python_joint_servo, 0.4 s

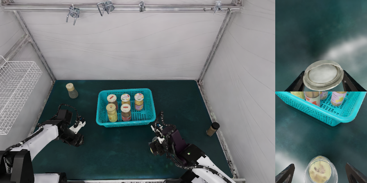R joints 36 42 28 -32 2 2, 200 -161 130, 58 37 -73, 55 -84 1, 87. L joints -1 77 40 -44 7 21, 232 273 53, 16 -13 -98, -39 -92 6, 58. Camera -127 -50 895, 65 -2 -76, -1 -100 1
right.servo_j([0.620, 0.731, 0.483, -0.561, 0.033, 0.026])
right.gripper.move(0.087)
left.servo_j([-0.025, 1.335, 0.706, -0.772, 0.120, 0.365])
left.gripper.move(0.058)

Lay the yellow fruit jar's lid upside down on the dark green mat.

right.servo_j([0.626, 0.726, 0.466, -0.558, 0.050, 0.053])
right.gripper.move(0.088)
left.servo_j([-0.098, 1.506, 0.728, -0.741, 0.006, 0.228])
left.gripper.move(0.043)
